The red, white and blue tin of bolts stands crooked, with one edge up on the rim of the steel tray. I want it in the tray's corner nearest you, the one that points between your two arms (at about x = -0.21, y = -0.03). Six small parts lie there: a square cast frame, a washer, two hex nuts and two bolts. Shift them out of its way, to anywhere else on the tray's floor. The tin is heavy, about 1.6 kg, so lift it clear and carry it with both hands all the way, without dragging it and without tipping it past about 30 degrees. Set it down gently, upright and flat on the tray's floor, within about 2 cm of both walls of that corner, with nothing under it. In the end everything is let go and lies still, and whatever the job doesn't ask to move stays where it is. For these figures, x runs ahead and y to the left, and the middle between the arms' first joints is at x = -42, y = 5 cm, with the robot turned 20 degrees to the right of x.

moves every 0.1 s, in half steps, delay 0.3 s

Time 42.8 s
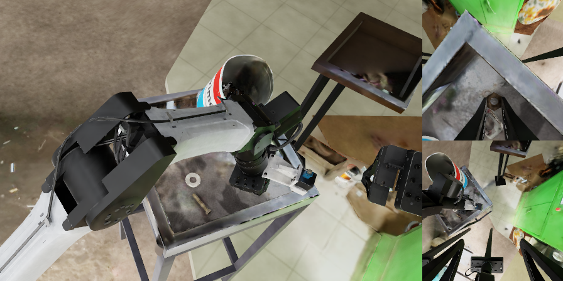C556 R580599303510587548597501477095 L556672335541591496463512408025

L500500500500500500514
L498500501500500500514
L498500501500500500512
hold
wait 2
L499476498
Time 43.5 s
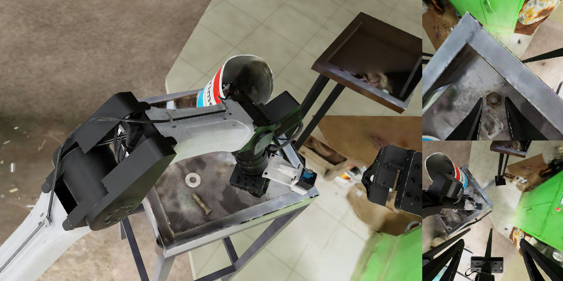C556 R580599303510587548597501477095 L556671335541591496463512408038

L497450500
L486426495501504504500
L476408491502506506500
L443428478506518518500
L419446469511528527500
L399462466515536533505
L389476467516540538505
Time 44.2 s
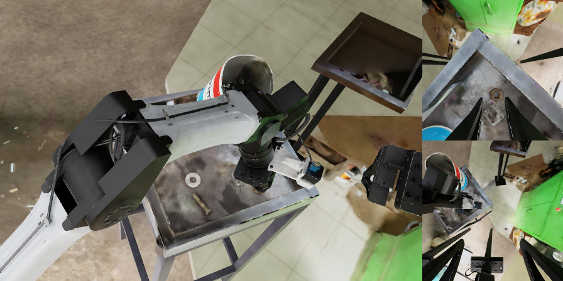C556 R580599303510587548597501477095 L556664335539592494461511409038

L412486474513532530500
L413488476513532530500
L407488473516536531500
L422484477514530525500
L420480478515532526500
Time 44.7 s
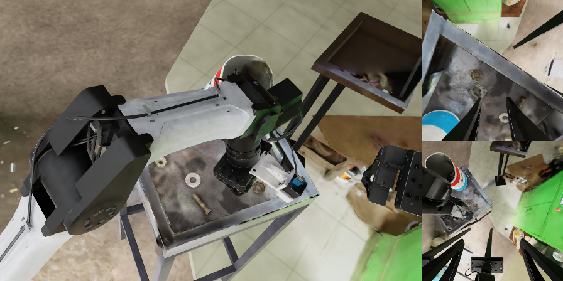C556 R580599303510587548597501477095 L542661330523597494443508418042

L420482481516534528500
L421502479513530527500
L434516483513524523500
L457528493509516516500
L476528501509512508500
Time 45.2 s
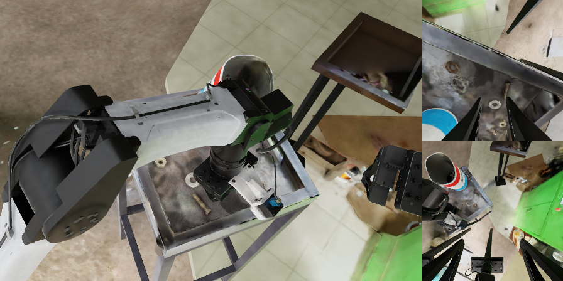C556 R580599303510587548597501477095 L530662325507600496429503430042

L489522506510508503500
L492518506507506502500
L488520504506506505500
L487518503505504506500
L483524498503504508500
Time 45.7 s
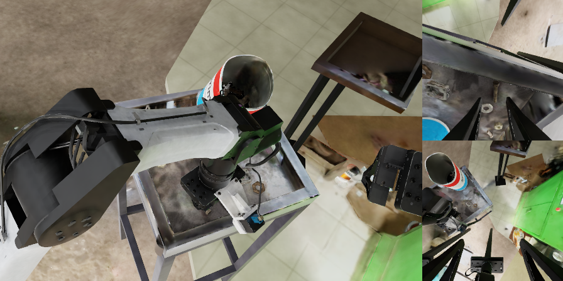C556 R580599303510587548597501477095 L527668324503600498425501433042

L482528496502504509500
L482530496502504509500
L482532496502504509500
L481526495500504510500
L479520496500504510500
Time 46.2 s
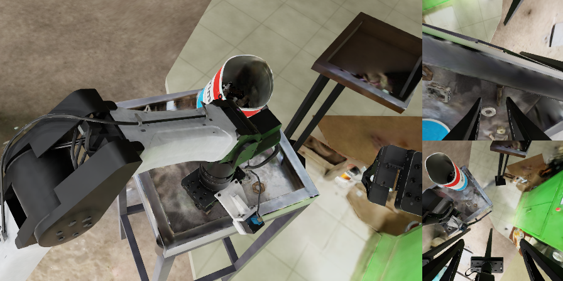C556 R580599303510587548597501477095 L528670325505600500425504434042

L479516496500504510500
L479512496502504509500
L479512496500504510500
L478512494500504510500
L481510495500504510500
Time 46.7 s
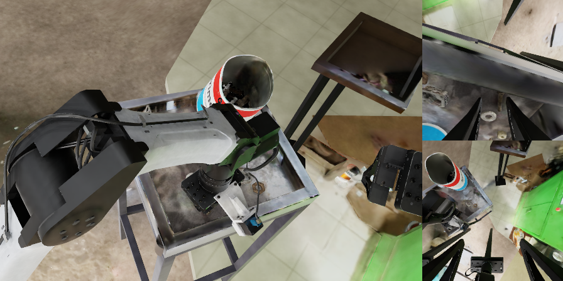C556 R580599303510587548597501477095 L528672325505600500425504434042

L484508495499502508500
L489504496
L492502496
L495502496
hold
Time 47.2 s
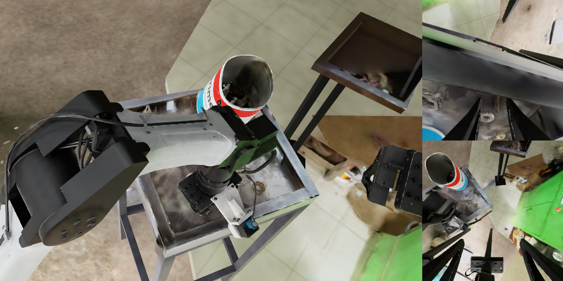C556 R580599303510587548597501477095 L526673325502600501424502435042

hold
hold
L499502498500500500460
L499502498500500500460
L499502498500500500478
L499500498500500500494
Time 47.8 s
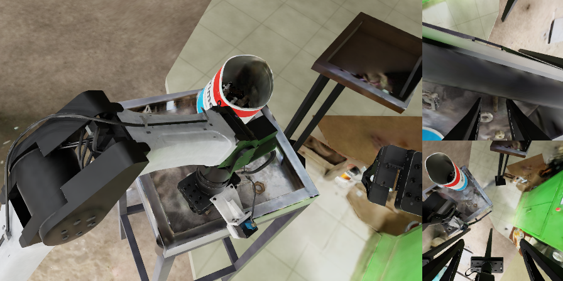C556 R580599303510587548597501477095 L526673325501600501424501435032

L499500498500500500494
L499500498500500500494
L499478498
L499454498
L489432521502500496494
L486410551509500488494
L486416581514500479494
L481426600518498474494
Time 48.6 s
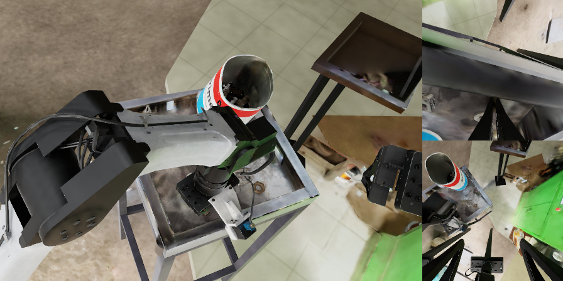C556 R580599303510587548597501477095 L524672323498600498424497436006

L480442609519498473494
L496454581517502477494
L501458580518504474494
L500458586521504471494
L494458595521502469494
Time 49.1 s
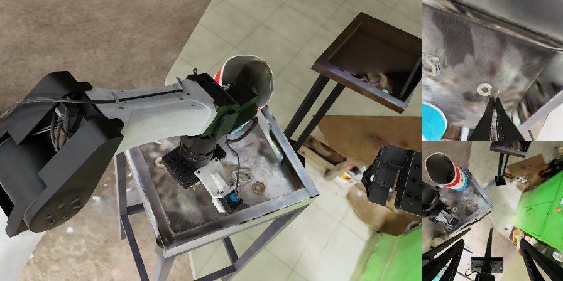C556 R580599303510587548597501477095 L516667337503600503425504434006

L496458584519502473494
L505468569518502474494
L514480555516504475494
L515488549515504476494
L512490549514502479494
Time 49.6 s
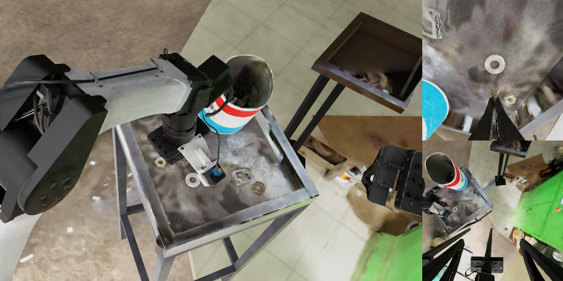C556 R580599303510587548597501477095 L512667348509599508425512434006

L514490542513500480494
L518492534511500484494
L518494527509500486494
L518496524507500487494
L516502521506500488494
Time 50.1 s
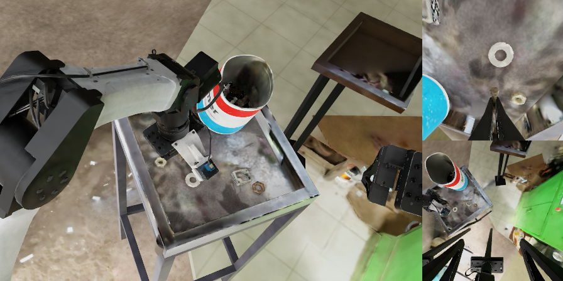C556 R580599303510587548597501477095 L511670352514598511425518437006

L516504521506498488494
L516502521506498488494
L515498519504498489494
L516492521504498489494
L516492521504498489494
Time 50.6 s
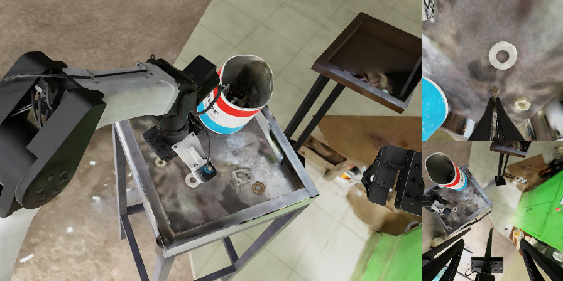C556 R580599303510587548597501477095 L511672352516598512425520437006

L516492521504498489494
L516492521504498489494
L516492521504498489494
L513492517504498489494
L508492514502498493494
L506492511
L502494506
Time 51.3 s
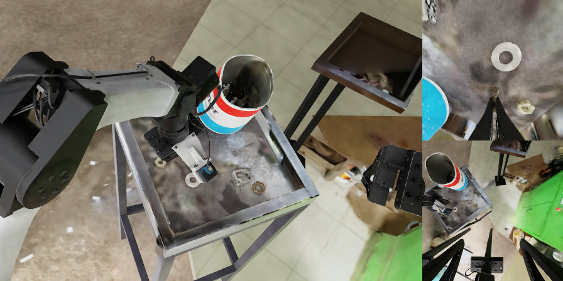C556 R580599303510587548597501477095 L513673353518597513425523437006

L504492505
L501494502
L500494503
hold
hold
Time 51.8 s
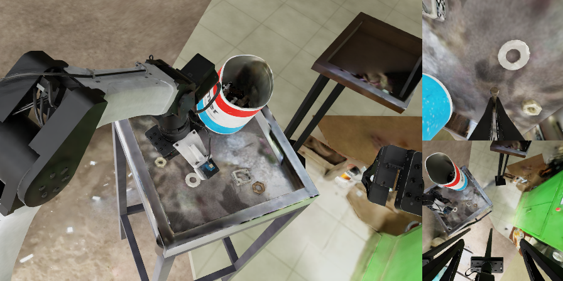C556 R580599303510587548597501477095 L514672355520597514426524437006

hold
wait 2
L499498498500500500514
L500498500500500500514
L500498500500500500512
hold
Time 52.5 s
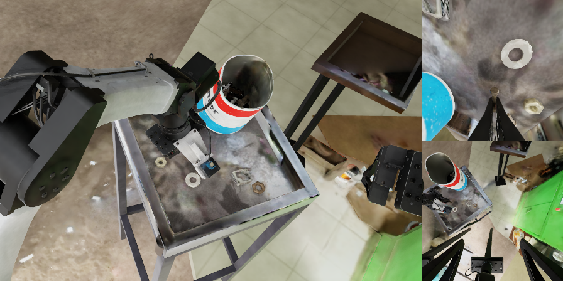C556 R580599303510587548597501477095 L514672355521597514426525437007

hold
hold
L500478500
L500456500
L503432490501498502505
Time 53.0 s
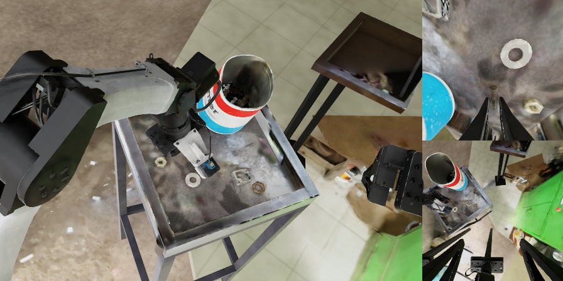C556 R580599303510587548597501477095 L514672355520597514426525437019

L507414480499498506505
L515428451498492517521
L524448429497486530519
L518474428496488528510
L513492422494484535518
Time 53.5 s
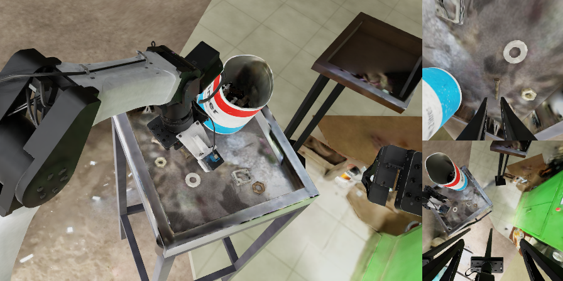C556 R580599303510587548597501477095 L514665355519597513427523435027

L506506425494480538518
L497510447495482534510
L493530455496486531506
L489544463495490526506
L489550478497492520500
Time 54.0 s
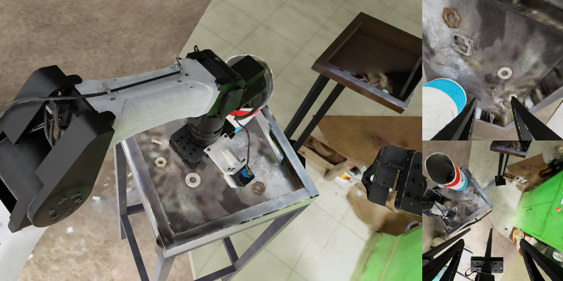C556 R580599303510587548597501477095 L522658343505599511429512430058

L488550491501496514500
L489546498503498510500
L492542499503500508500
L493540498503502508500
L494538499502502506500
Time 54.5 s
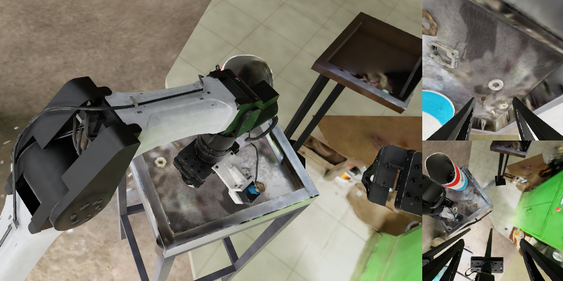C556 R580599303510587548597501477095 L522664338495600508433503426064

L493538498502502506500
L493538498500502507500
L494540495500502507500
L495536496500502507500
L494530495500502507500
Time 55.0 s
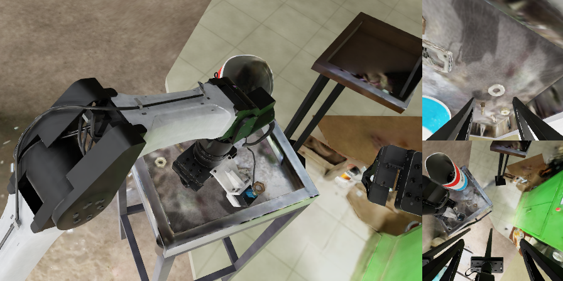C556 R580599303510587548597501477095 L522669338494599509433503426064

L494524495500502507500
L492520493500502507500
L492518493500504507500
L491518492500502507500
L491518492500502507500
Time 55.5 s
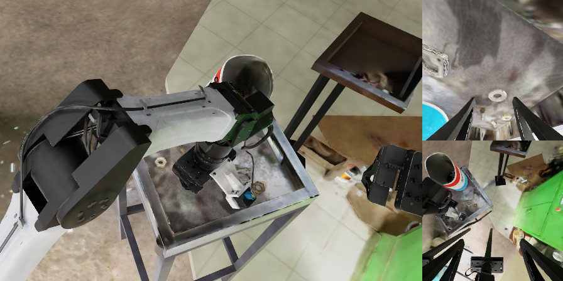C556 R580599303510587548597501477095 L522671338494599509433503426064

L492518493500502507500
L495512496
L499506498
hold
hold
hold
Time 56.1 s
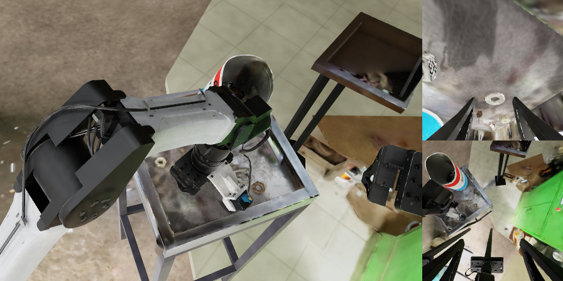C556 R580599303510587548597501477095 L521673338492599509433501426064

hold
hold
hold
L499502498500500500460
L499502498500500500460
L500502500500500500460
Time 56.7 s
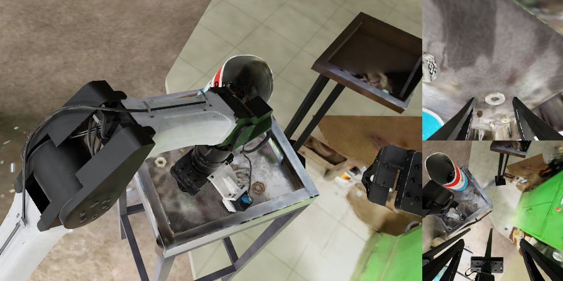C556 R580599303510587548597501477095 L521673338491599510433501426064

L500502500500500500470
L500502500499500498470
L500502500499500498470
L502480499
L500458497
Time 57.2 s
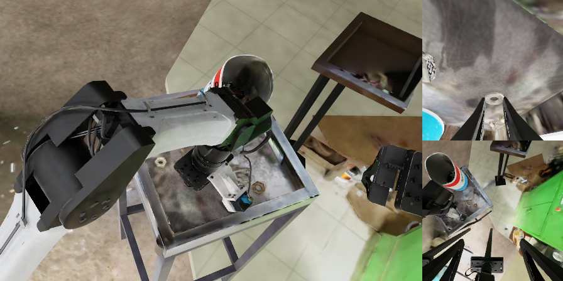C556 R580599303510587548597501477095 L521673338491599510433501426030

L486430508500502497490
L472404519504502495490
L456408538509502488490
L441414558512504483490
L430430566514504482490
L439450572510506487490
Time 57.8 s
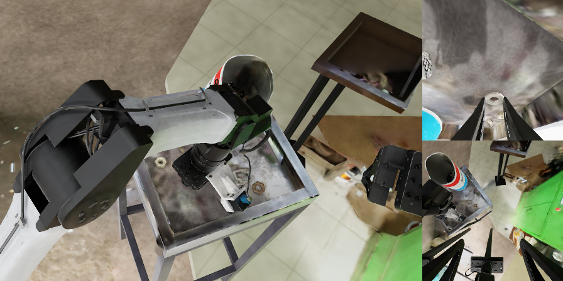C556 R580599303510587548597501477095 L518669338490599509432500426030

L453460576507508490490
L463462581506510491490
L468466587504510495490
L468478587498508501490
L467488575494508505490
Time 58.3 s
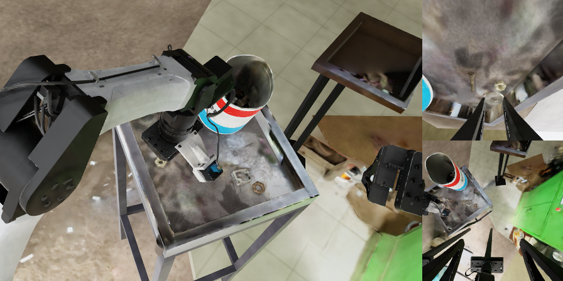C556 R580599303510587548597501477095 L504664351493599513434505425030

L472488546492508506490
L477498525494506505490
L484506512495506504490
L488514514497506502490
L488514517
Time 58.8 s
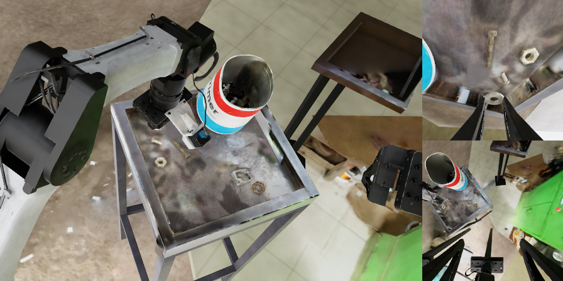C556 R580599303510587548597501477095 L499665366492599512434503425030

L491508517
L493502518
L494504512
L494506509
L493508508
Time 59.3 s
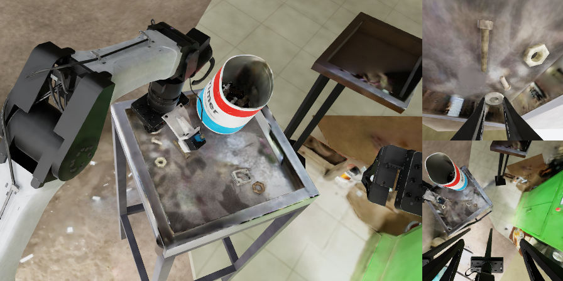C556 R580599303510587548597501477095 L498670366491599509433501426030

L494508509
L494502509
L496496508
L496496508
L496496508
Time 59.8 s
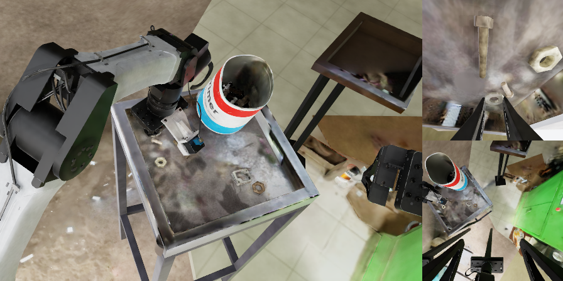C556 R580599303510587548597501477095 L498673366491599510433501426030

L496496508
L496496508
L496496508
L496496508
L495496506
L496496505
L498498504
hold
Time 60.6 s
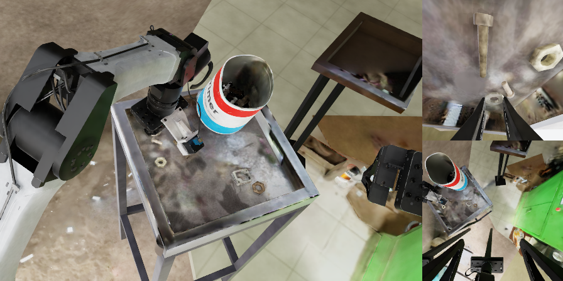C556 R580599303510587548597501477095 L498673367491599510431501427030

hold
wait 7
L500498497498500501514
L500498497498500501514
L500498497498500501513
L499498496
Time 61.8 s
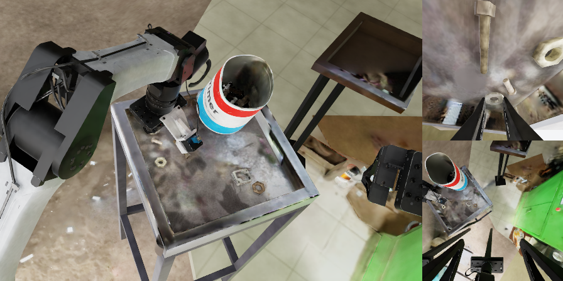C556 R580599303510587548597501477095 L498673368491599511432502427031

L499498496
hold
L502474499
L502452499
L503424500500498497500
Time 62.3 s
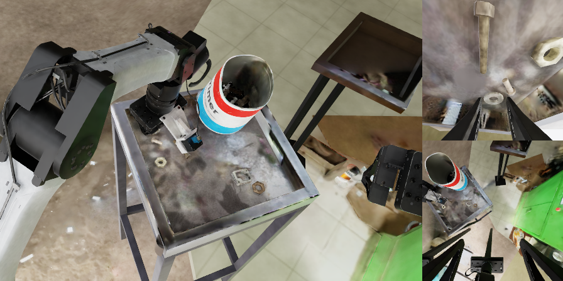C556 R580599303510587548597501477095 L497673367491599510432501427043

L500410497502494496500
L497410492499494496500
L496408488500482487500
L496404488501470479500
L496398488503460470500
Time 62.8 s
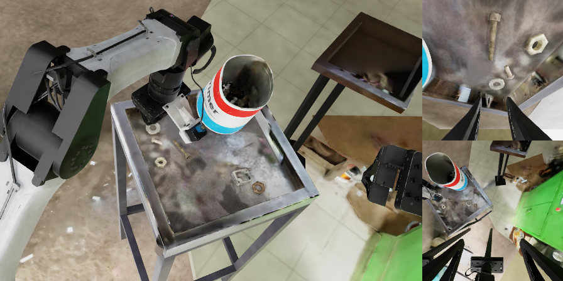C556 R580599303510587548597501477095 L498664369491599511432502427043

L498386494506454465500
L502380496508452461500
L506380495508452461500
L508384494507452460500
L509388496505452461500
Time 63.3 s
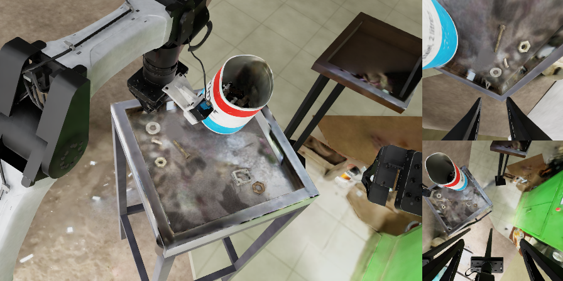C556 R580599303510587548597501477095 L497649368501599510449510415043

L506390495505452461500
L508388497507452460500
L511390494507452460500
L516392498508452458500
R490508523502506506494 L527400502510452460500
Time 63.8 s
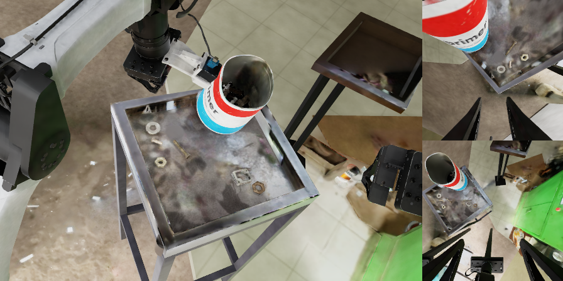C556 R580599303510587548597501477095 L498635368515598515474518405043

R478516544504512509494 L532406506511452459500
R469526569507518515486 L541418511511456462500
R468534580506522518489 L550426512512462463500
R473534586507528520494 L555430516513466465500
R484524568508526514500 L550436512513474470500
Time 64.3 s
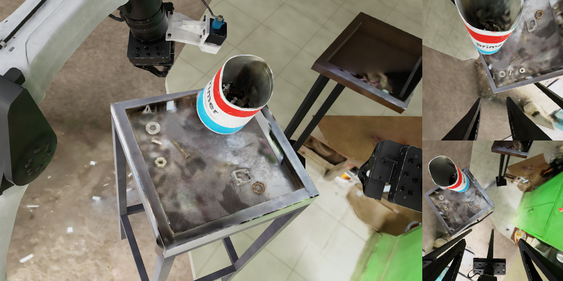C556 R576600307508587549597505476085 L500622368527594522508521403043

R482522569510526513488 L555438516515476471500
R480522573511528514488 L560444519515474471500
R472528585509528516493 L568452523514472469500
R481526570507524515500 L559456521515476473500
R482526572508526514488 L559460528515474473496
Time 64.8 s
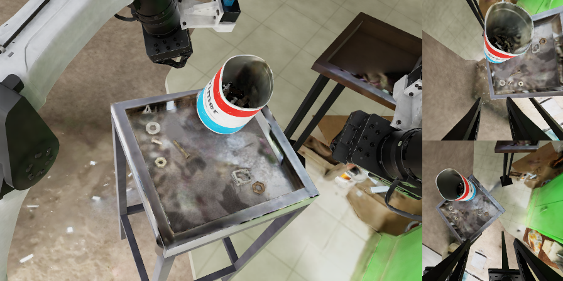C556 R570605319504586550593515466071 L506618370532590528526521406043

R479522574509528516489 L560466532513472475500
R469526584511528517494 L568470536513470475500
R476524571508524514500 L560476532513476477500
R480518573510524513488 L561480534513474477500
R479514579513526513488 L561480537512472476500
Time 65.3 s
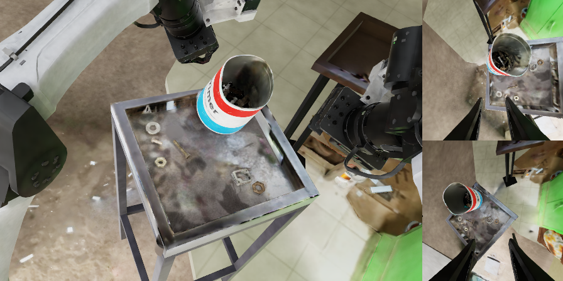C556 R564611332502585552586525455057 L516615371538586535541519411040

R472514589514528515494 L569482538513468475500
R478508577514522512500 L560482535513474477500
R480510573514522512491 L555482536513474477500
R482510569516522511491 L548482539513476477500
R481512570514520509494 L544482542514478479500
